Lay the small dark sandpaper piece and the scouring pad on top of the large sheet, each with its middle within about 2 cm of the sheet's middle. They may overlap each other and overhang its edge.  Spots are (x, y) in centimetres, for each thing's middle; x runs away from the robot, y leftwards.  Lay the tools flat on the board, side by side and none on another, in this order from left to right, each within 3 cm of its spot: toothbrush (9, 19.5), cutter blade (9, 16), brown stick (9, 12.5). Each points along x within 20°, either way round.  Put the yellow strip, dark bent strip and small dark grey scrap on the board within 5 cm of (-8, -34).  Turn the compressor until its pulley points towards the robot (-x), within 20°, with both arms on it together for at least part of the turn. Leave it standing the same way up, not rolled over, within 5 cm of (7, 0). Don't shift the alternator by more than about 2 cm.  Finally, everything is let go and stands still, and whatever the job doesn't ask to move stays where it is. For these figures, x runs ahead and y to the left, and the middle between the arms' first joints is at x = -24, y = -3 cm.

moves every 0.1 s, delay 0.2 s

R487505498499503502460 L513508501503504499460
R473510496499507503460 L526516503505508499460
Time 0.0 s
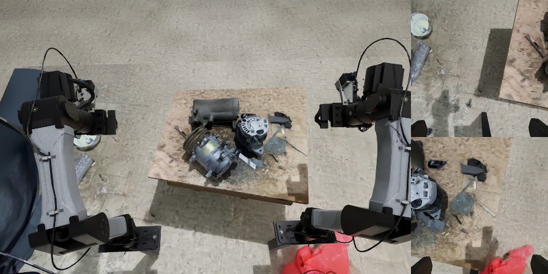C559 R593645352496587549600502504092 L417646346499588548600498505092

R464511495499511505474 L536519502508512498471
R478503496502512504491 L527507499508508498489
R481502496502515504500 L528507498508507497495
R476505496502515504500 L533510502509509496500
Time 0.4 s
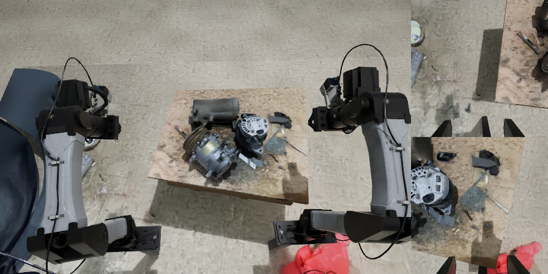C559 R583650351494589545600505504047 L424653347504586550600498496045

R468507496502516506500 L539516501509511496500
R480504498502515505500 L528509499506507496500
R481503498502516505500 L528509498506507495500
R476504498502516505500 L532511502509508495500
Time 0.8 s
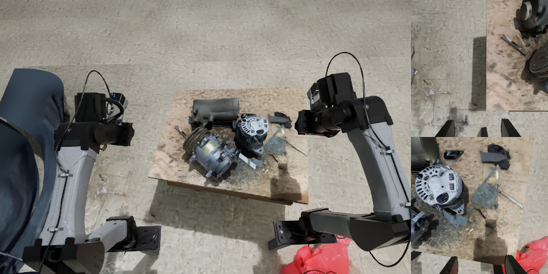C559 R572653350495589544600508496044 L434659348511582556599498484043

R468508497502516506500 L539516501509511495500
R480505500502515504500 L528510498506508496500
R480507501501516504500 L527510498506507496500
R475509501501516505500 L531510501508509495500
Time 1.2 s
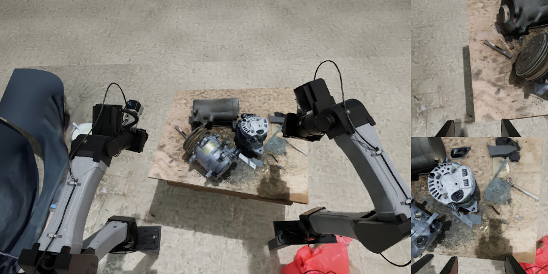C559 R561656347495590544598512486044 L445666348520577560596497472043

R467512499501516506500 L537515500508511495500
R478508501501514504500 L525510499505507496500
R478507502501515504500 L526511499505507496500
R474507502502516505500 L531510501508509496500
